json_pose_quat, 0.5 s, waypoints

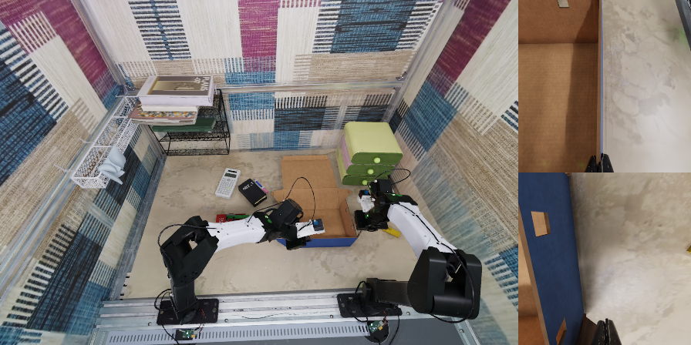R 249 -336 87, 18 2 -98, -7 -100 -3, 3. L 203 -121 91, 0 -71 -71, -100 1 -1, 2. Camera -109 46 883, 63 0 -78, -3 -100 -3
{"right": {"position": [0.249, -0.336, 0.087], "rotation": [0.013, -0.995, 0.036, -0.091], "gripper": 0.003}, "left": {"position": [0.203, -0.121, 0.091], "rotation": [0.268, 0.647, -0.659, 0.274], "gripper": 0.002}}

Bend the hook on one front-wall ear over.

{"right": {"position": [0.250, -0.327, 0.087], "rotation": [0.036, -0.976, -0.196, -0.082], "gripper": 0.000}, "left": {"position": [0.209, -0.118, 0.091], "rotation": [0.272, 0.662, -0.644, 0.269], "gripper": 0.000}}
